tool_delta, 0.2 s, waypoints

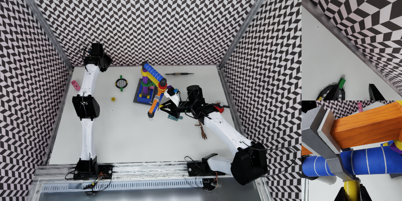R 78 732 375, -87 45 21, 35 26 90, 20. L -266 797 732, 8 75 66, 64 -55 54, 42. Camera 943, 2 87 49, 100 -2 0

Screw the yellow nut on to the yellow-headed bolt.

R500500500500500500480 L492505497507505523501
